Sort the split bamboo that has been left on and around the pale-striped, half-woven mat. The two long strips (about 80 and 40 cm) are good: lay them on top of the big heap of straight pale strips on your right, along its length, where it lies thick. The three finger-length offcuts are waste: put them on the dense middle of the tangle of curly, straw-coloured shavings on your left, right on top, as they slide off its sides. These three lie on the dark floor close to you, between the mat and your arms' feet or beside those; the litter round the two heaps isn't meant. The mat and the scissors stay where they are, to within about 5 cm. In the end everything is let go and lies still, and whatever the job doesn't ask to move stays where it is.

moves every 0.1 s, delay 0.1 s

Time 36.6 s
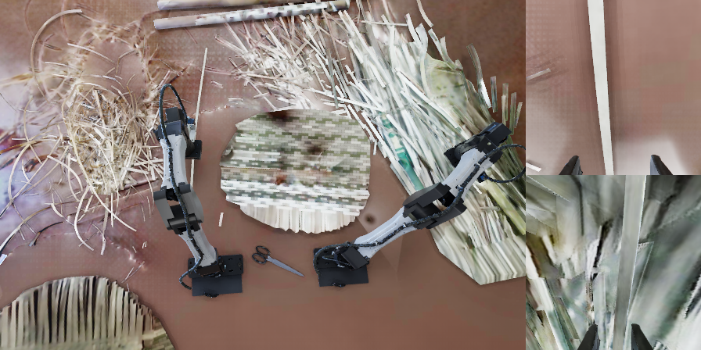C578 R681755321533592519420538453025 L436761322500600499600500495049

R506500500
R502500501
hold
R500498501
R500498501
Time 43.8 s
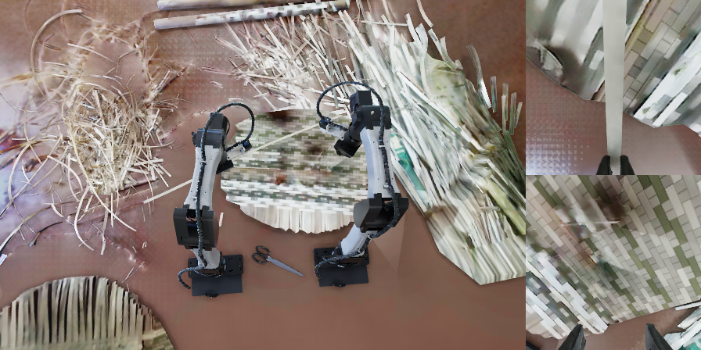C578 R568733320496600497554505584045 L466747309499600496543497410008

R459496491502456497500 L518487493504519499492
R461496492502458498500 L517487493504518499492
R468496494502464499505 L515487494504516499492
R473497496502469499505 L514487494504514499492
R482498498501477500500 L510486495505511499492
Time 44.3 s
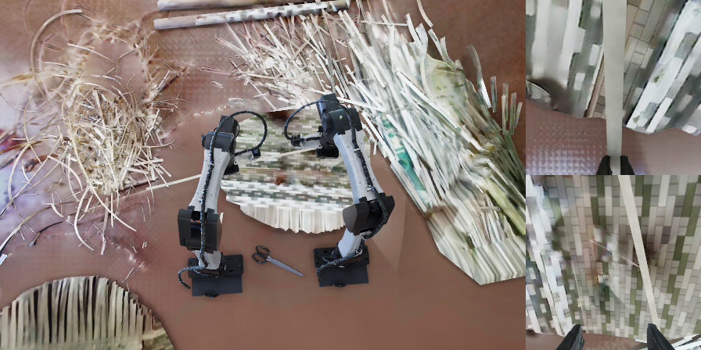C578 R551732318500600498503502600048 L472748307499600496525497403008

R487499498501484500500 L508486496504509499492
R493501499500490500500 L506485497504507499492
R497502498499495500500 L505486498504505499492
R498501498 L504486498504504499492
R498501497 L504486498504504499492
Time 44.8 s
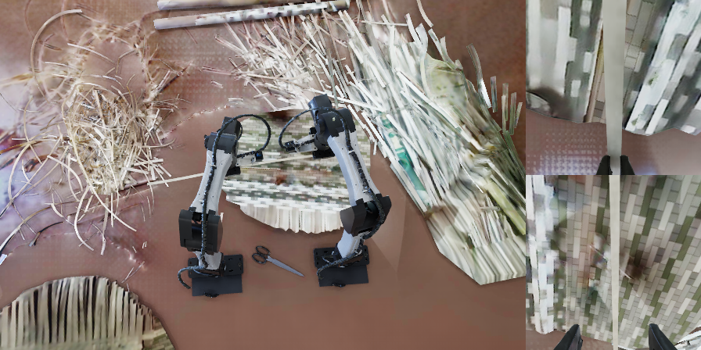C578 R547732318500600500486500599049 L473748307499600496519497402008

R498502497 L504486498504504499492
R499502497 L504488498504503499492
R499502497 L502492498
R499502497 L501498498
R499501497 L500502499
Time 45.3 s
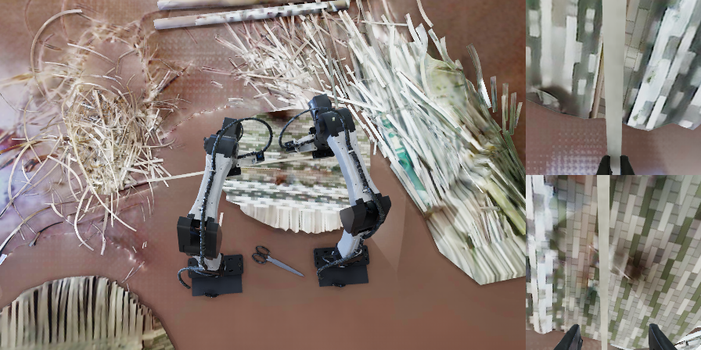C578 R547732318500600500485500599049 L474744307500600501516502401008

R499501497 L500503499
R500500497 L500502499
R500501497 L500502500
R500501498
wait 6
R500504498
R500507498
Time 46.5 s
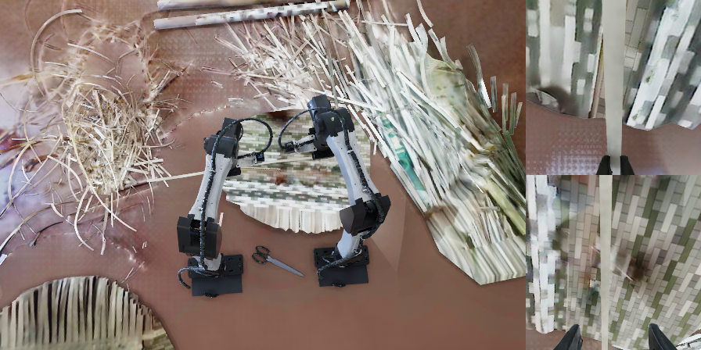C578 R547732318500600499485501599049 L474744306499600501516501401008

R500515497501502500500
R499520499503503501500
R498522500505504501500
R498517504508504502500
R497509509510503503500
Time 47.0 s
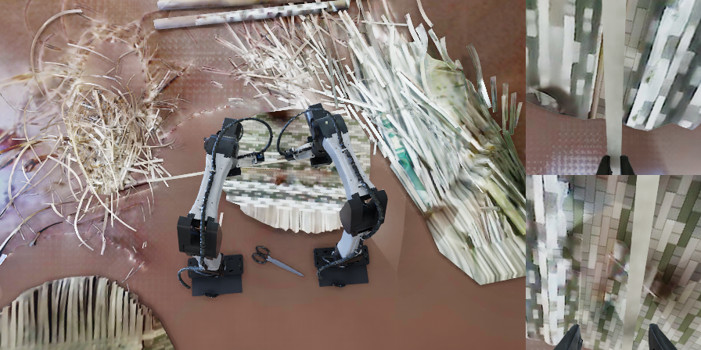C578 R548744313503599490487511599049 L474744306499600501516501401008

R496505512511502503500
R496500513510502503500
R497496511509501503500
R497491510508501502480
R498489508508501502480
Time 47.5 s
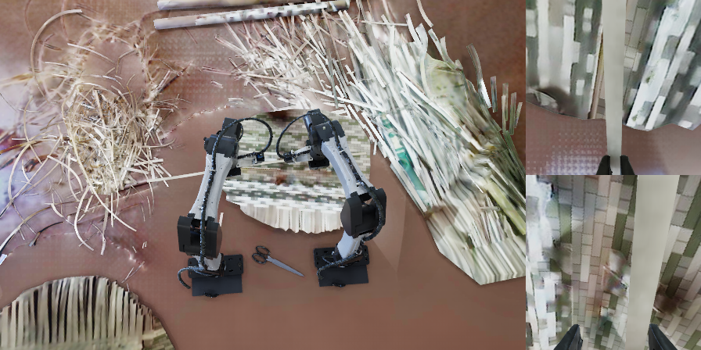C578 R547751313502600493488508599045 L474744306499600501516501401008

R498488507507501502489
R498488506506501502500
R498488506506501502500
R499489505506501501500
R499492504504501501470
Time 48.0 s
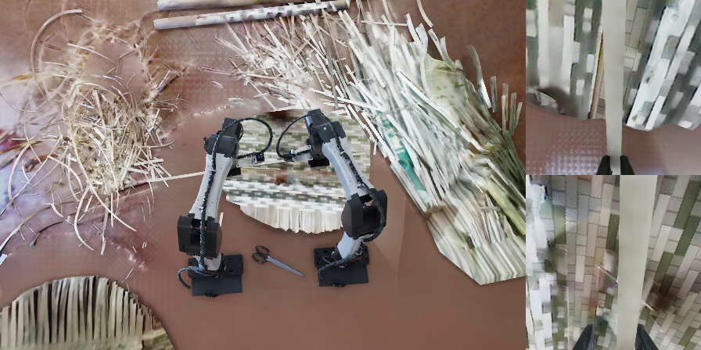C578 R547749314501600496488504599030 L474744306499600501516501401008

R500497502502500500470
R500501501500500500489
R500502501500500500493
R500502500500500500493
R500502500500500500493
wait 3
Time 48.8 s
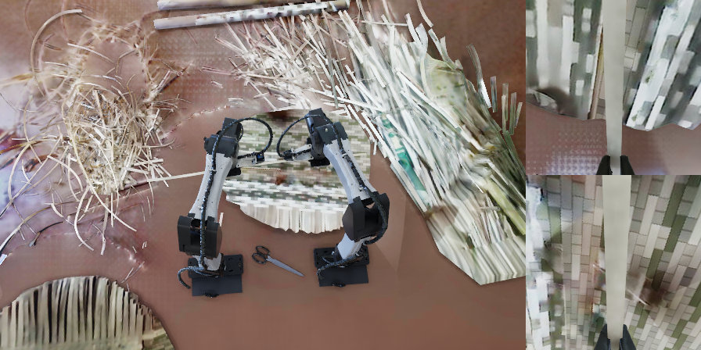C578 R547748315500600499489501599008 L474744306499600500515500401008

hold
L501499500500500500532
L501499500500500500532
L500500500500500500523
hold
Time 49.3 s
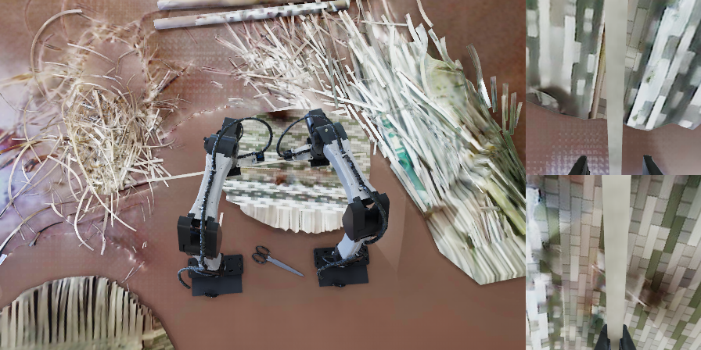C578 R547748315500600500489500599008 L474744307499600501516501401039

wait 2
L500492499
L500483499
R510498501500502499493 L497468493500494499500
R520496502501504500493 L495459486500488499500
R545492505503509500493 L489481470499476497500
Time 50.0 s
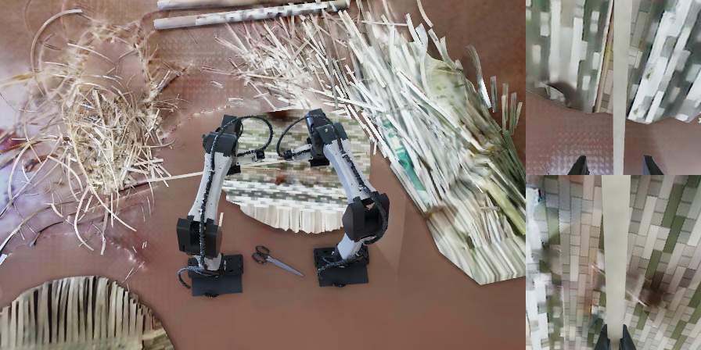C578 R547748315500600500489500599008 L474738307500600501518501402039

R567487508506513500493 L484501458500466496500
R583482511509515500493 L481516449502458496500
R587481513511515499493 L482522454505455496500
R586484511511513498493 L487522461509453496500
R585487508510513498493 L488521464510452496500
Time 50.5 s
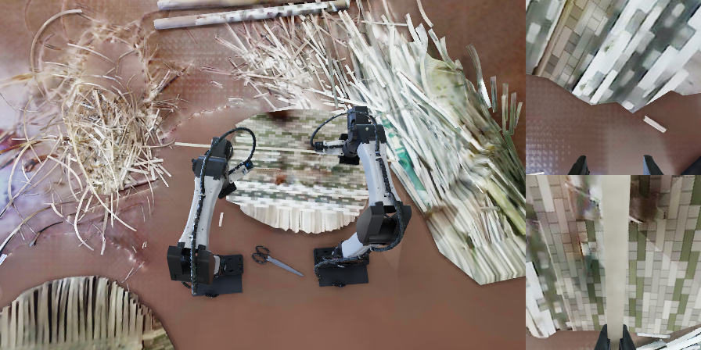C578 R575743318500600507512493599008 L469742287503600497556496418039

R586489505510513497493 L489519464511452497500
R587488504511513496493 L489519463511452497500
R587487502512513496493 L489526463511453498500
R588486502513513495493 L488533464510454499500
R588488500513513495493 L490538476508464500500
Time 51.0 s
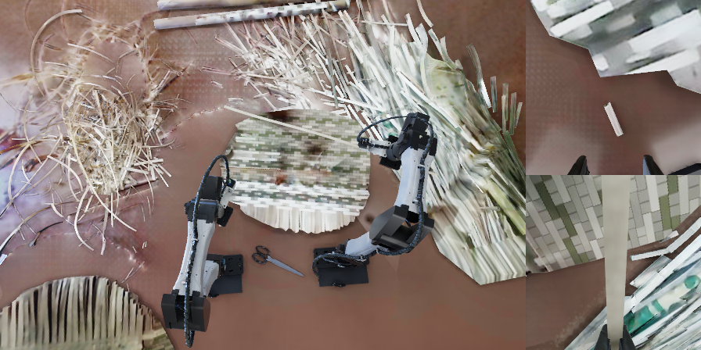C578 R611741315506599515536484592008 L465752266504600507592499460039

R588493498512513495493 L491540489507473501500
R588500494510513495493 L493532503507483501500
R588505491509513495493 L494523510507490502500
R588507487509513495493 L495511514508494502500
R588506484510513494493 L495505512507497502500
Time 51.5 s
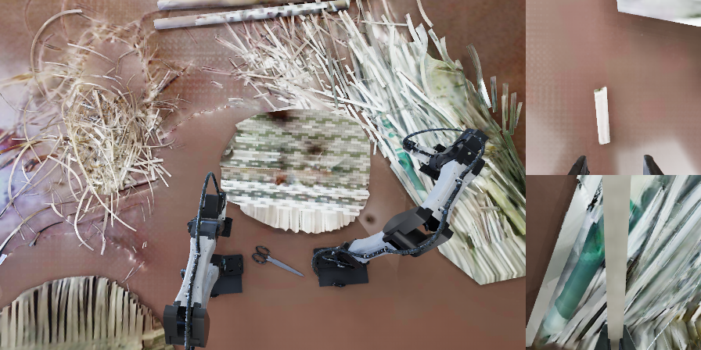C578 R646738308518596523556471578008 L464765258504600509599497486039

R589506482510514493493 L495503508505498502500
R589506480509514492493 L494503505504498503500
R590506480509514492493 L494503503503498503500
R590507479509514491493 L494503503503498503500
R591508477508514491493 L495502502503499502500
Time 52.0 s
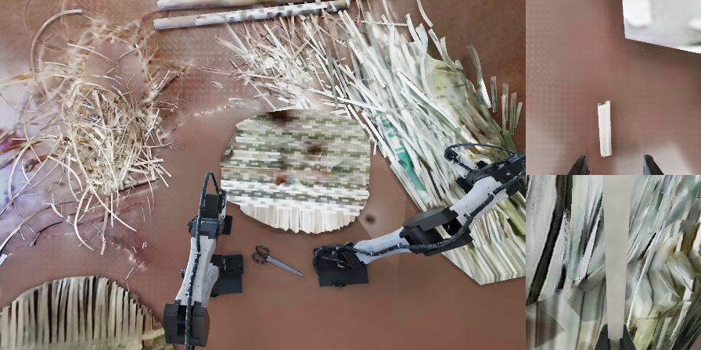C578 R680741297531592526569460560007 L464765260503599512599498487039

R590510475507515491493 L496501503502499502500
R574517482506512493493 L498500502
R555526488505509495493
R532529497503505498493
R522527502503503498493
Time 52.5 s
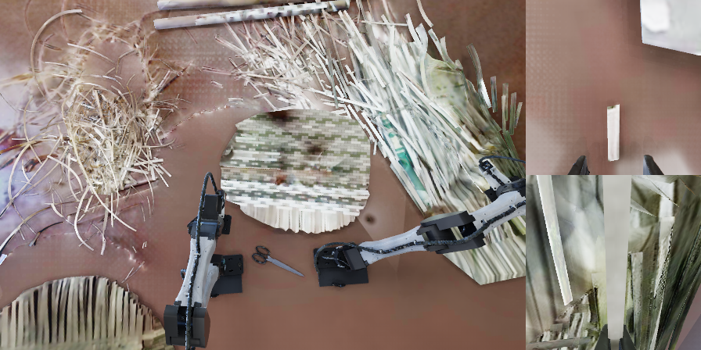C578 R707746287542587524575452545007 L462766261501599514599501489039

R517518505503501497493
R515512504503501496493
R512512503503501498493
R509513503
R508511502502501499519
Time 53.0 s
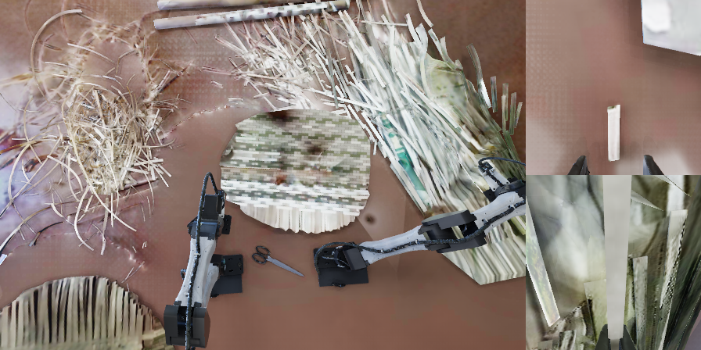C578 R710750288544586525575450544007 L462766261501599514599501489039

R508512503502501499519
R507512502502500500515
R507511502
R505511502
R504507503
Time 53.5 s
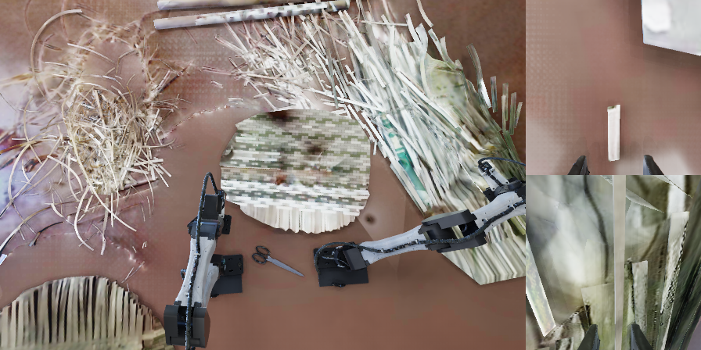C578 R711752288544586525575449543025 L462766261501599514599501489039

R504499502
R503499501
hold
hold
hold
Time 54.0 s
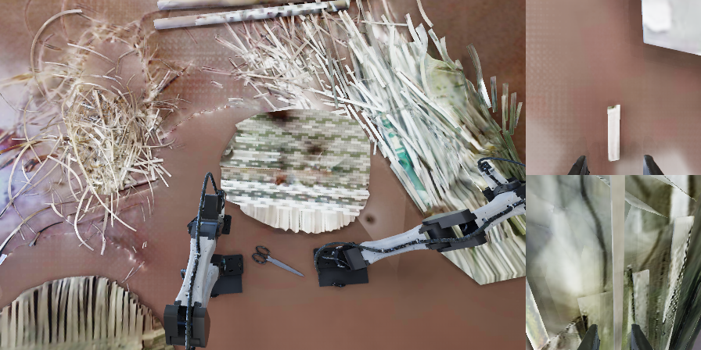C578 R712753289544586527574449543025 L462766261501599514599501489039

hold
L500503500500500500488
L500506500500500500488
L499508499500501500494
L499509500
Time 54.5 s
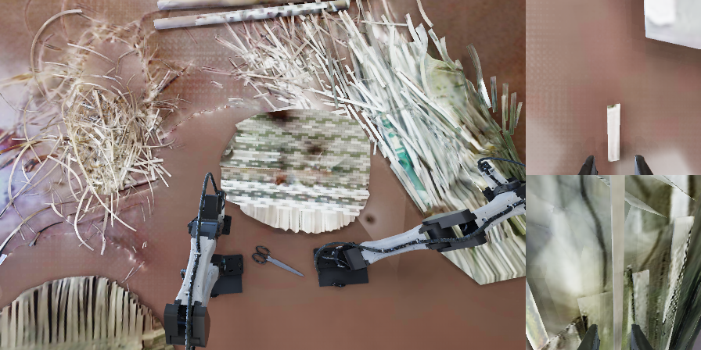C578 R712753289544586527574449543025 L462767260501599513599501489028

L500506503
L500506504
L500506505
L500508504
L500509504
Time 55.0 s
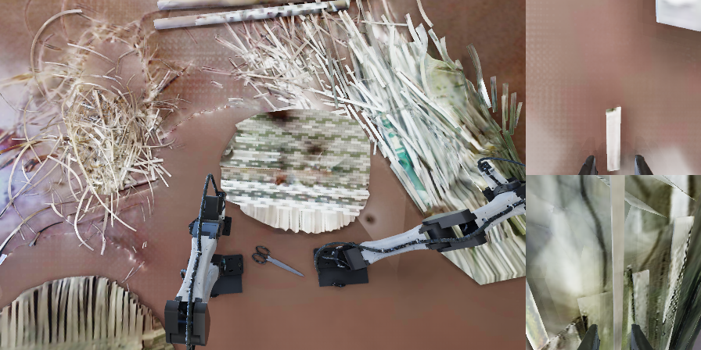C578 R712753289544586527574449543025 L462770260501599512599501489028

L500509504
L500500500500500500500
hold
L500499500
L500498500
hold
L500498501501500500472
L500498501501500500472
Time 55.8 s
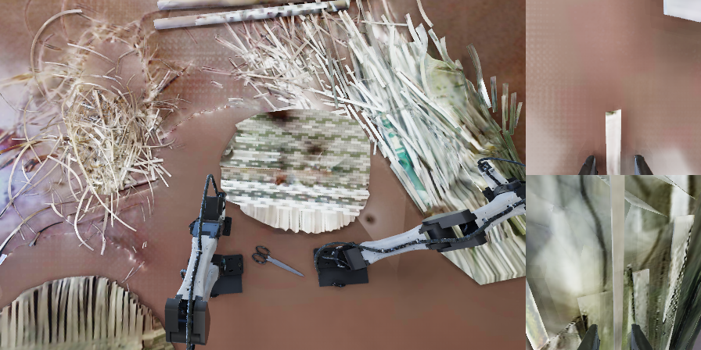C578 R712753289544586527574449543025 L462771259501599512599500489019

L500498501501500500490
L500498501501500500493
L500498501501500500493
L500499501500500500493
hold
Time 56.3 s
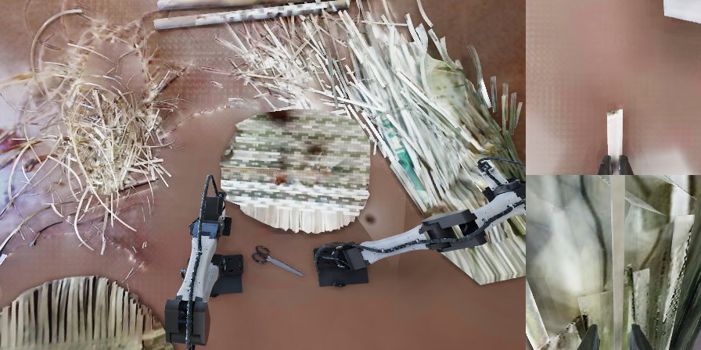C578 R712753289544586527574449543025 L462771259501599513599501489007

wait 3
R500491500 L500490501
R500481500 L500480501
R491462496 L493459508502499500493
R481449492 L486444513504497499493
R470450487 L465451525506493499493
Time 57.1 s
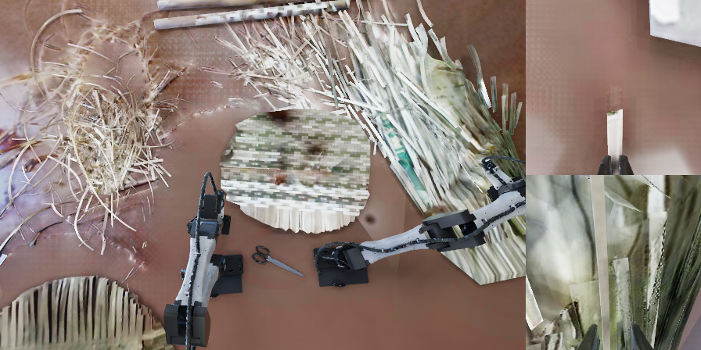C578 R711749289543586526575449543025 L461763261500599514600501491007

R466441485 L450467532506491499493
R472444487501500495500 L440483538505491500493
R479454491501500495500 L440486545508493500493
R489472495501500496500 L439484555512494501493
R493486497 L436479561517493502493
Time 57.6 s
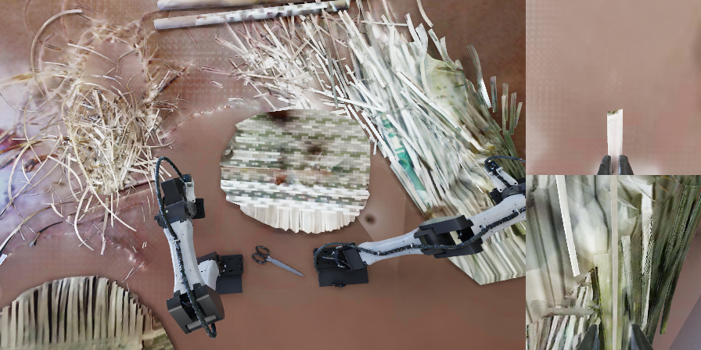C578 R702734285543586526575450543025 L439752274498598518599500512007

R495490498 L433481564517492503493
R496488498 L432484563517491504493
R497487498 L432487562516489505493
R497487498 L431487562516488505493
R498485499501500497500 L429489562516487506493
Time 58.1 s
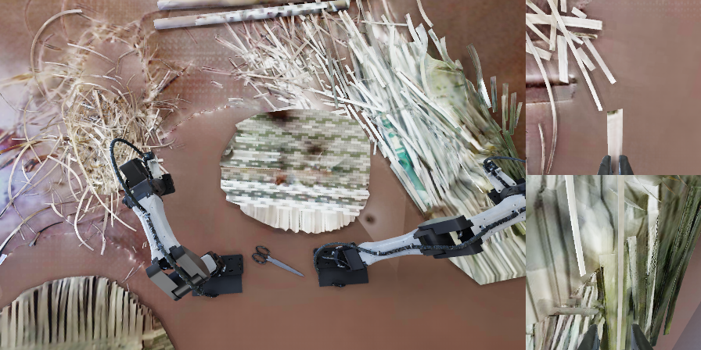C578 R701736284541587525576451543025 L412747296491594532596500528007

R499484499501500496500 L427491562516486506493
R500488500500500497500 L427494561516485506493
R501495500 L426496561515484506493
R502502501 L425498560515484507493
R502503502 L424499558514483508493
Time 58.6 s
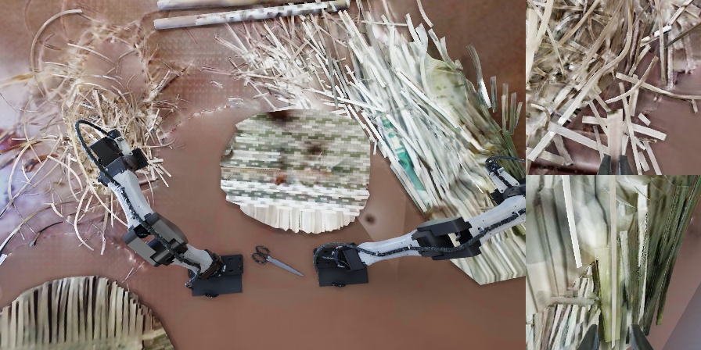C578 R700731284544586526574449543025 L385747318479588542589500545007

R502503502 L423501556513483509493
R501503502 L422501554513482509493
R501503502 L433508544511485508493
R501503502 L446515533508487507493
R501503502 L466520517505491504493
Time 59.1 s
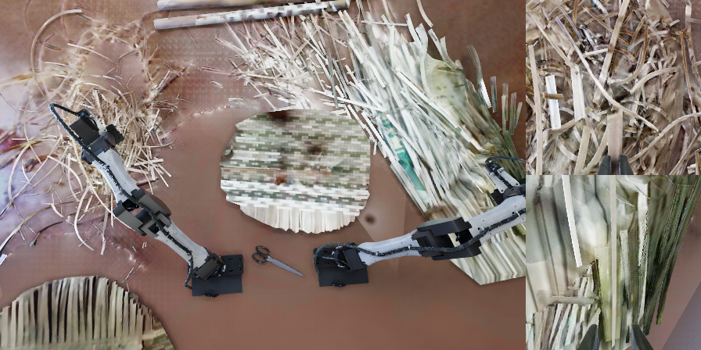C578 R700731284544586526574449543025 L359750340463579549580500560007

R501503502 L479519509503494503493
R501503501 L487513504503496503493
R501504501 L487507504503497504493
R501504500 L489506504503498504493
R501504500 L491507502502498503493
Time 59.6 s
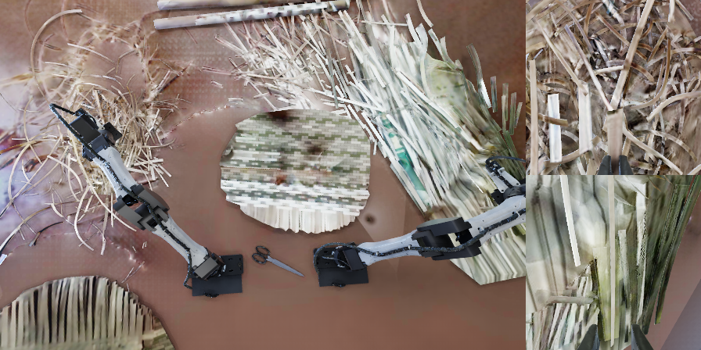C578 R701730284545586526574448543025 L354755343459578548576500565007

R501504500 L492509501502498502519
R501503501 L492508501501498502519
L492507501501499502515
L493505501
L495506500
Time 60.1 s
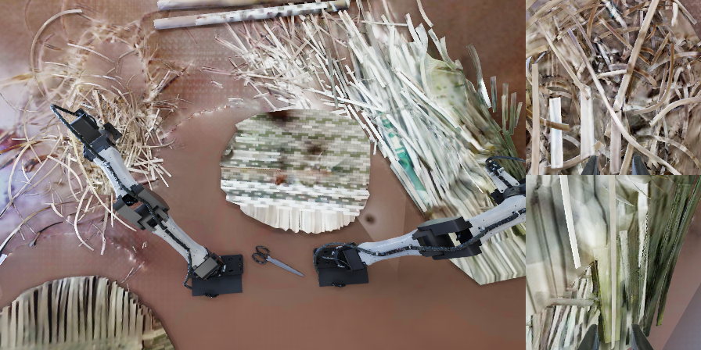C578 R701732284544586525574449543025 L353755344458576549576500565025

L497505499
L499503499
L500502500
hold
hold
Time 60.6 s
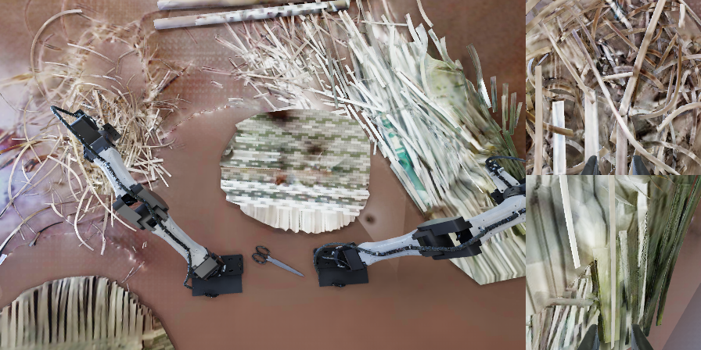C578 R701731284544586526574449543025 L352757343457576549575500566025

hold
L501498500
L501498500
L501498500
L501498500
L501498500
L501498500
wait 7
L501489500
L500480500
L506459493
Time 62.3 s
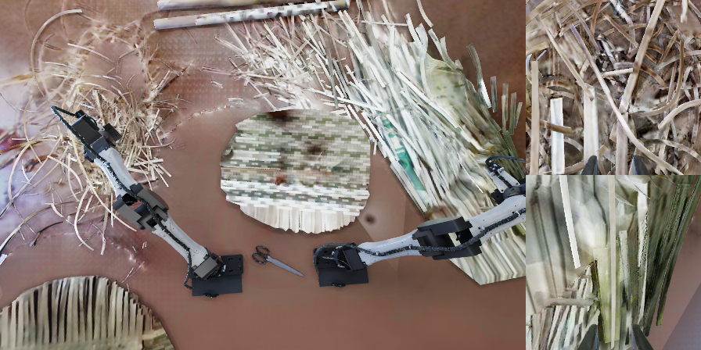C578 R701731284544586525574449543025 L352757343458577548575500566025

L511441488
L519440479
L523437475503500502500
L519448479503500502500
L513463486503500502500
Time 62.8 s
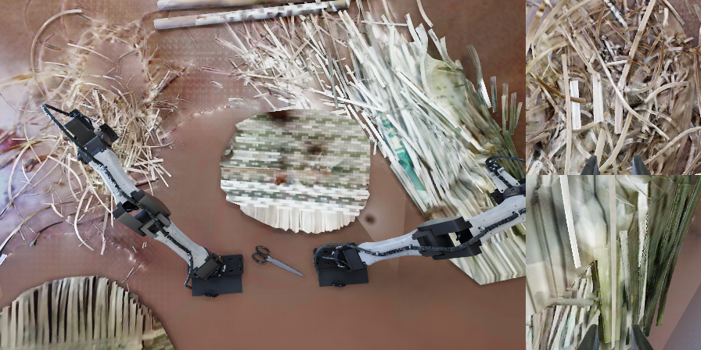C578 R701732284544586525575449543025 L357743337458578547575500566025

L506480493
L504493495
L502493497
L501490498
L501490498
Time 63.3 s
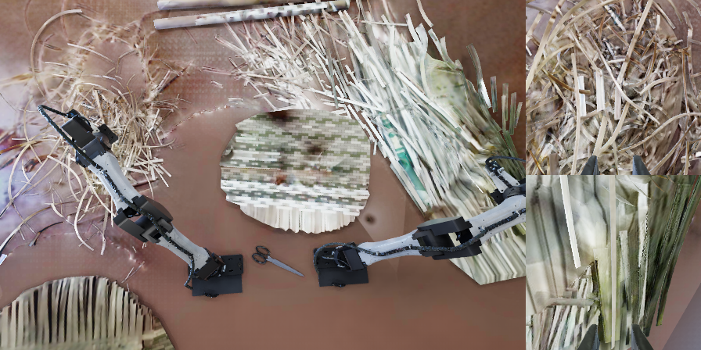C578 R701732284544586525575449543025 L359738335458577548575500566025

L501490498
L501489499
L500488500
L500490500
L500494500
hold
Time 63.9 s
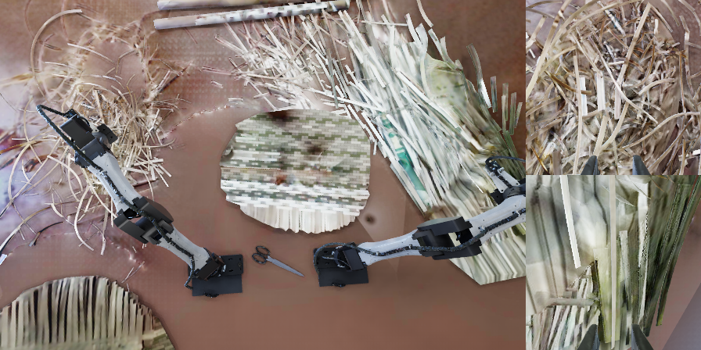C578 R701732284544586525575449543025 L360735334457576549575500566025

L500502500
L500503500
L500502500
hold
hold
hold
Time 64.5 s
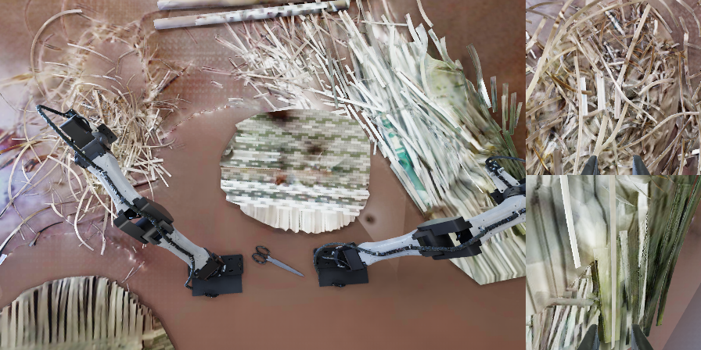C578 R701732284544586525575449543025 L360735334457576549575500566025

hold
hold
hold
hold
hold
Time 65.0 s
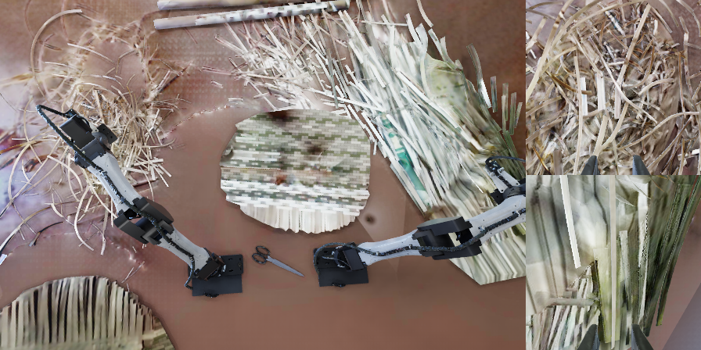C578 R701732284544586525575449543025 L360735334457576549575500566025

hold
hold
hold
hold
hold
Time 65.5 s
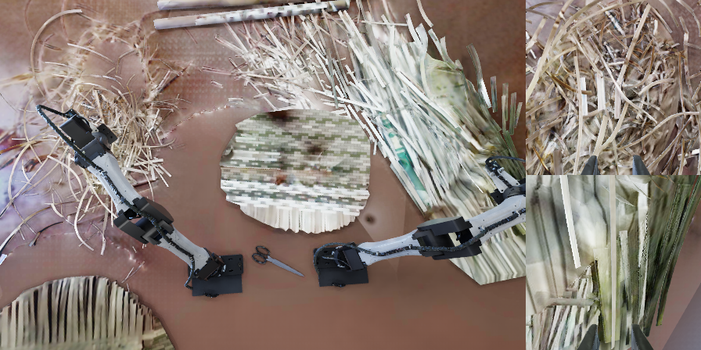C578 R701732284544586525575449543025 L360735334457576549575500566025

done
